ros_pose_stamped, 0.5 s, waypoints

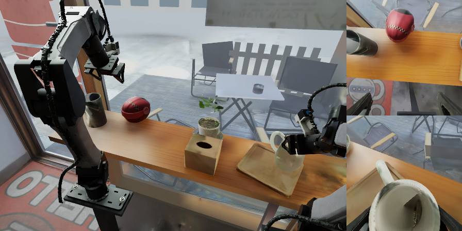R 315 -321 121, 69 24 -68, 34 -94 2, 82. L 275 369 315, 46 3 -89, 1 -100 -2, 89. Camera -329 -40 597, 81 23 -54, 27 -96 0
right_pose: {position: {x: 0.3148, y: -0.3213, z: 0.1213}, orientation: {x: -0.902, y: -0.161, z: -0.395, w: 0.061}}
right_gripper: {position: 0.0822}
left_pose: {position: {x: 0.2746, y: 0.3692, z: 0.3145}, orientation: {x: -0.971, y: -0.005, z: -0.237, w: 0.012}}
left_gripper: {position: 0.0889}

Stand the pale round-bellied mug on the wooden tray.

right_pose: {position: {x: 0.3132, y: -0.3214, z: 0.1191}, orientation: {x: -0.904, y: -0.160, z: -0.391, w: 0.062}}
right_gripper: {position: 0.0932}
left_pose: {position: {x: 0.3125, y: 0.4397, z: 0.2790}, orientation: {x: -0.966, y: 0.026, z: -0.258, w: -0.003}}
left_gripper: {position: 0.0712}
